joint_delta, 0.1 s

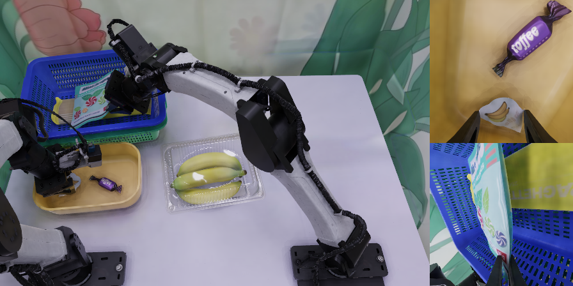R joints 48 139 126 -39 -26 66, 350 225 123, 4 70 -71, -13 -70 -70, 7. L joints 20 79 41 -50 8 91, 199 329 39, 6 -12 -99, -94 -33 -2, 50. Camera -128 -9 768, 50 -2 -87, -3 -100 0

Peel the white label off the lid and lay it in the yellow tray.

R508538569463548499493 L502511484515505497490
